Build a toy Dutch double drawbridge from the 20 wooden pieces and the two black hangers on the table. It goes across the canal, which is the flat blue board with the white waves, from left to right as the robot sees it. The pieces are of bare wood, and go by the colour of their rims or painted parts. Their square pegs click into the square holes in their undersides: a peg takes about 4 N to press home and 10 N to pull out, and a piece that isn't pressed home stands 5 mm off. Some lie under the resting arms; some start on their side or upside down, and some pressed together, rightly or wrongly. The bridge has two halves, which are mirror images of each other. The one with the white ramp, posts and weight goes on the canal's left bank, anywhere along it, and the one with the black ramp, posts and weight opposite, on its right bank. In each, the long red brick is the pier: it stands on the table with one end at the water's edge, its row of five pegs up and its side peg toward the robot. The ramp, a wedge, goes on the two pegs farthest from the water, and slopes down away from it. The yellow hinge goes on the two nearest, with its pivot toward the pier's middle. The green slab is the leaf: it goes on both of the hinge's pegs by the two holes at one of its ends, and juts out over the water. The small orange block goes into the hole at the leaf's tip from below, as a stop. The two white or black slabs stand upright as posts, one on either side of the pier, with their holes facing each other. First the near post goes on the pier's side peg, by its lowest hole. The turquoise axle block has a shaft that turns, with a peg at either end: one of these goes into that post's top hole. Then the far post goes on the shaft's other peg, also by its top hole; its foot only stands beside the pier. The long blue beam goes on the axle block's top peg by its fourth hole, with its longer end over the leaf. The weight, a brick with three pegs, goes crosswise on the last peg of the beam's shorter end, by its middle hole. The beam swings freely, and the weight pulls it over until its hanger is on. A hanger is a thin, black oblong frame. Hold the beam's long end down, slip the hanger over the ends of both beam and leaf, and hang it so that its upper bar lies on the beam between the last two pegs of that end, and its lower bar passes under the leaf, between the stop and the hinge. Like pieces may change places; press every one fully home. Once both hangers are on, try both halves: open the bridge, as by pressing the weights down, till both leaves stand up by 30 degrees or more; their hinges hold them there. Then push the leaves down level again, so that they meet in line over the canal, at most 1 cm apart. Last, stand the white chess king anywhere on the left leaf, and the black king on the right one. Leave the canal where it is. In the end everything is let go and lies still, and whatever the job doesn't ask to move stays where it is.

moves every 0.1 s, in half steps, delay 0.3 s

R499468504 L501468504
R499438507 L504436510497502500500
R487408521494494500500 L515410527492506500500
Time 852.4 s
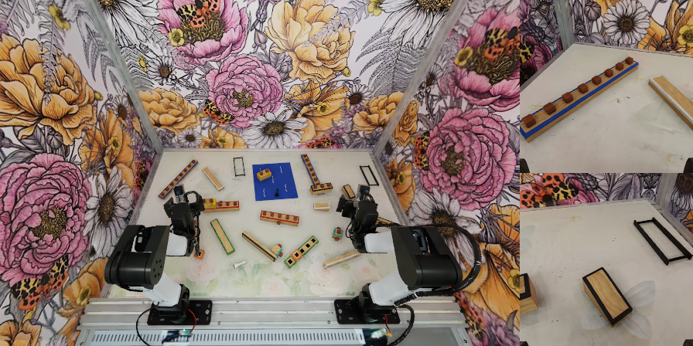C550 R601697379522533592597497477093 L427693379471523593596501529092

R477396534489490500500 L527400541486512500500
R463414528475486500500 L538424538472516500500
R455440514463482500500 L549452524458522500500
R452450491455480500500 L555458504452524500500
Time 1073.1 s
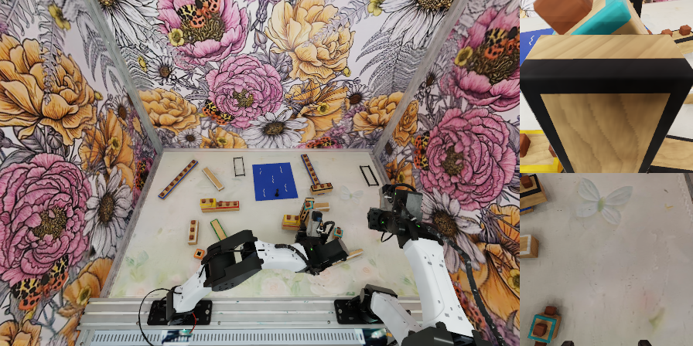C550 R604678347509578562599499486040 L548695351502536593599509495031

R503492508 L510492507511492486490
R500492508 L510492507511494486490
R500492508 L511488506511494486490
R500492508 L511488506510494487490
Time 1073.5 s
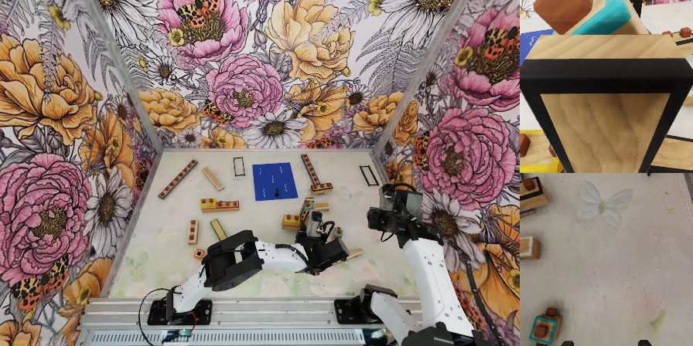C550 R604678348509578562599500486040 L547696352501535594600508496031

R500492508 L510490504509494489490
R500492508 L510490504509496489490
R501492510 L510490504509496489490
R501492510 L510488504509496489490
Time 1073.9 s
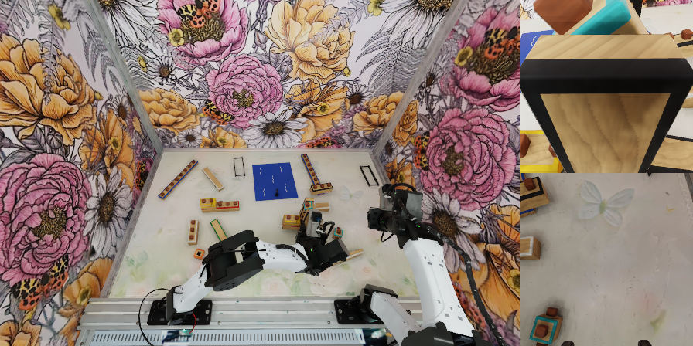C550 R604678348509578562599500486040 L548696352501534594600507496031

R500494508 L510488504509496489490
R501494507 L510488504509496489490
R501494507 L510488504509496489490
R501494507 L510488504509496489490
R501494507 L510490504507496490490
R501494507 L508494503504498493490
R501494507 L506496503503498494490
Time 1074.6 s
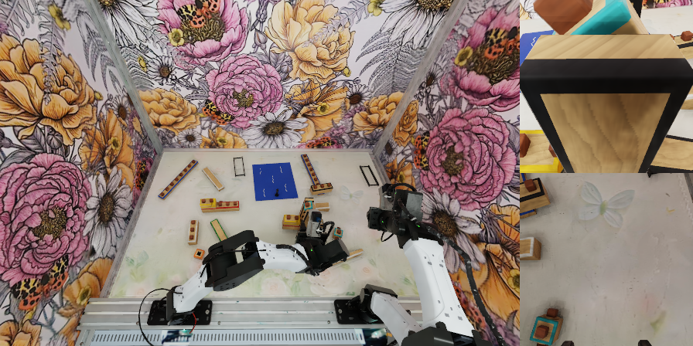C550 R604678348509578562599500487040 L548695352501533594600505497031

R501494507 L506494503
R501496504 L503502500
R500498503 L503510497499496496490
L501516499
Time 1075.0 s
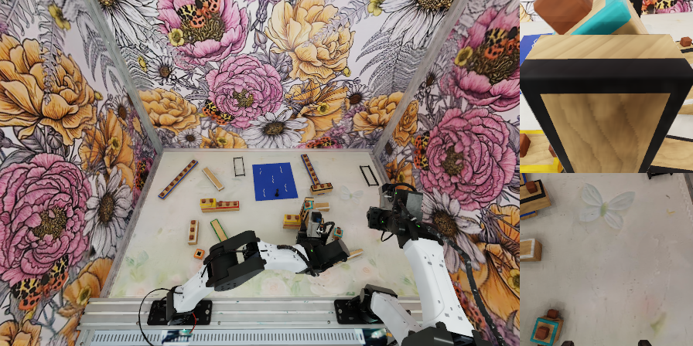C550 R604677348509577563599500487040 L548695352500531595600504498031

L501518499
L503514500
L504512501
L504518501
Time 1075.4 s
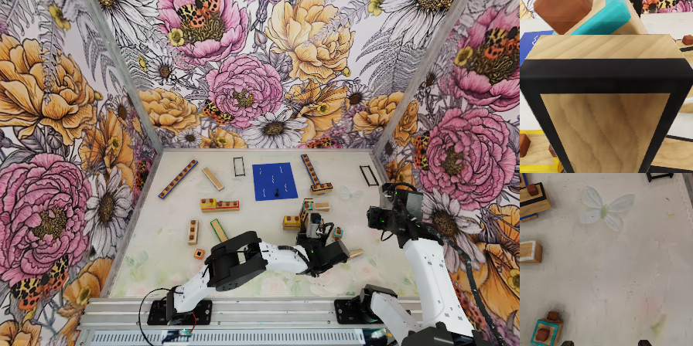C550 R604677348509577564599500487040 L548697352499531595600503500031

L504522501
L503528500496502501490
L503534497493504504490
L501534499493504507490
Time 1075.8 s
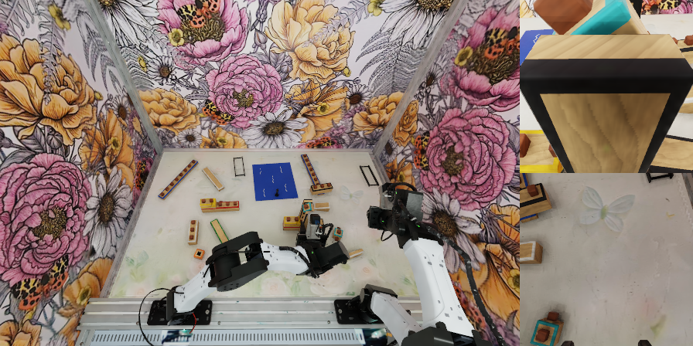C550 R604677349509577564599500487040 L548698352499530595600501501031

L501540496490506507490
L501546496487506510490
L501546496487508510490
L500550494486508511490
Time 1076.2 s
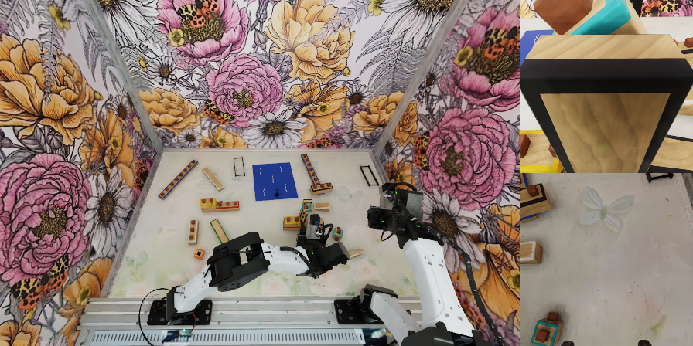C550 R604677349509577564599500487040 L548698352499529596600501501031

L500554494484508513490
L500556494484508513490
L500554494484508513490
L500554494484508513490
L500554494484508513490
L500554494484508513490
L500554494484508513490
L500554494486508511490
L501552493486508511490
L501552490483510511490
L503552492483510511490
L503552492483510511490
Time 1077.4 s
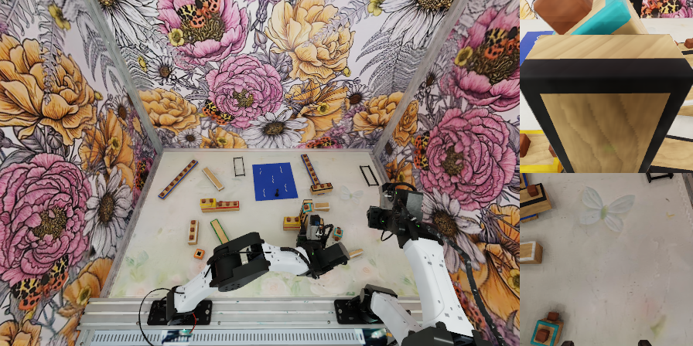C550 R604677349509577564599500487040 L548698352498529596600501502031

L503552492483510511525
L503552492483510511525
L503552492484510510522
L501522493490506504500
L504490499
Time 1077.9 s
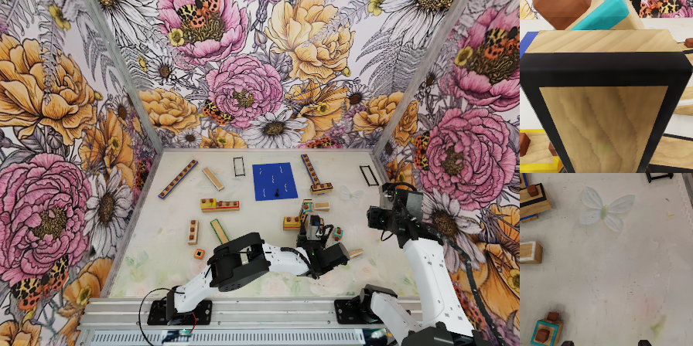C550 R604677349509577564599500487040 L548702351499531595600504500054

L507476501501500493500
L507458487504498490500
L507444473507496487500
L504412459511492483500
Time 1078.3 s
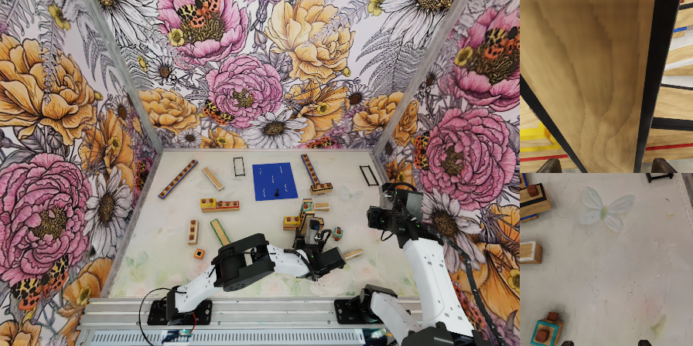C550 R604677349509577564599500487040 L547708350499537593599510497054

L506376446518492479500
L492330449520490477500
L473292459520490477500
L443274494513486479500
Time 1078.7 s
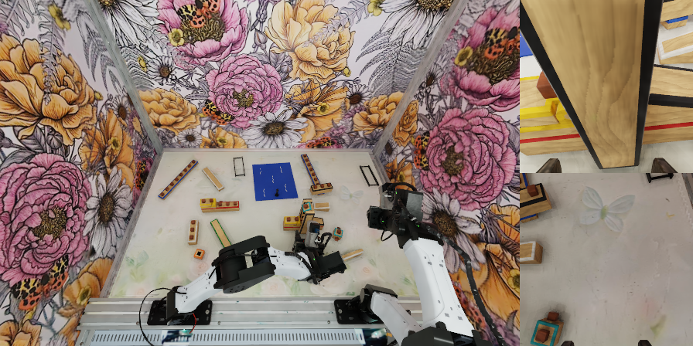C550 R604677349509577564599500487040 L547708344499538593599511497054

L419278521509484483500
R482494501492500500500 L388314552497480492500
R460488503480502500500 L371350572487480499500
R431474501469502494506 L361382576479482501500
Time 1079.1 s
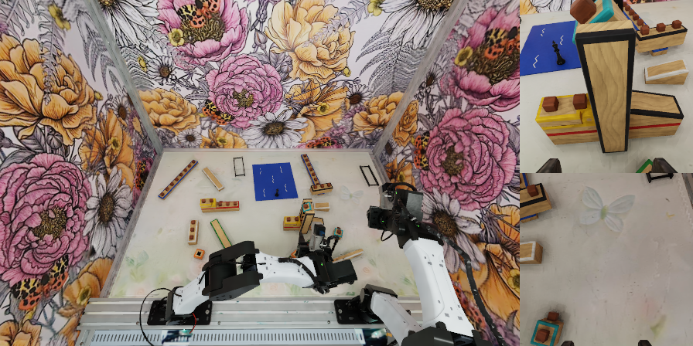C550 R604677349509577564599500487040 L544685339499536593600505499054

R419462493463506489506 L360400572473486499500
R418462480463510477510 L357410558470492499500
R428468470462516467508 L354422549469494497500
R429478469470514456508 L351434535467498496500
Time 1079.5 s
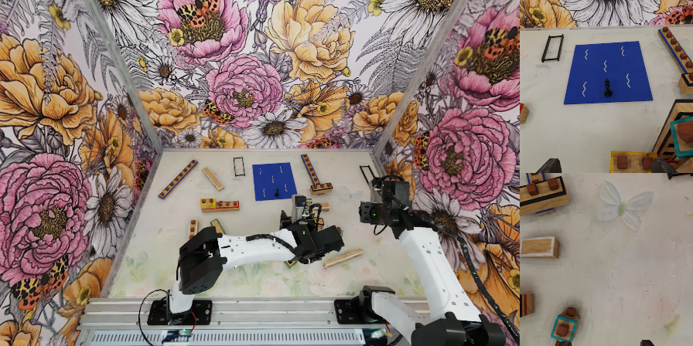C550 R592673352506583556600497494045 L524669352487544589599507511054

R432480472479514448500 L350442525467500493500
R424486474493508442500 L349450509468504490500
R418488483507504439500 L350452500470506487500
R419492484517500443500 L352466487475508483500
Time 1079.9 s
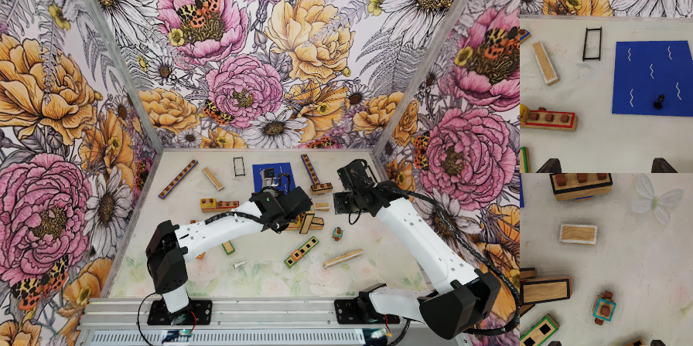C550 R572669352517588545598481500056 L500660362480558579598510518054

R424492488526498449500 L356478477476512479500
R434488490531496458500 L394526490483514480500
R439484490534492460500 L438562508492518480500
R465488498530494468500 L490594527501518484500
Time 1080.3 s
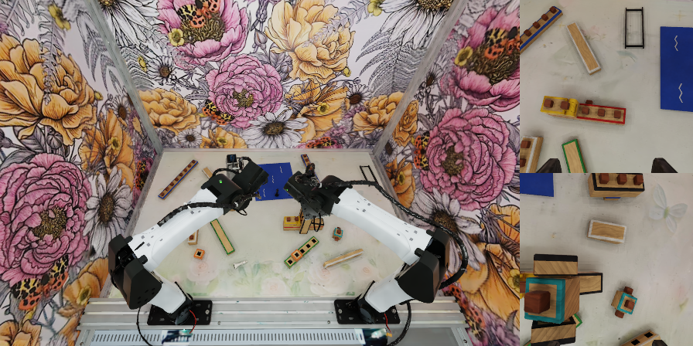C550 R550671351533580550591459506056 L472658363480572566597507521054

R484494507527496473500 L521598544510518484500
R508490511518500479500 L532540547521514485500
R518486510513502484500 L531490548527508485500
R520490506509502486500 L523454542530504485500
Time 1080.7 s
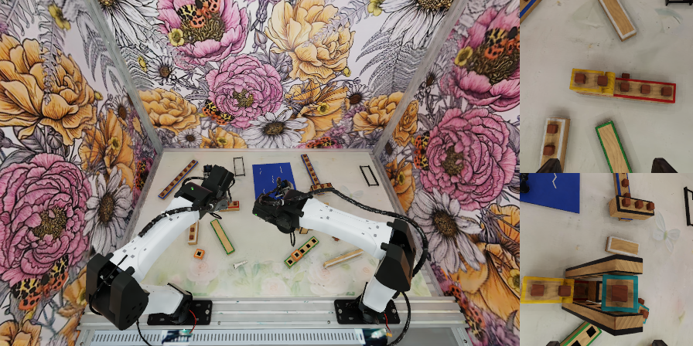C550 R538673349538569561585447506056 L461678360484582555598508517054

R520492503506502486500 L514450534527502487500
R520492500506502486500 L510456524521502490500
R521494499504502484500 L508460520518502490500
R521494499503502486500 L507460518518500490500
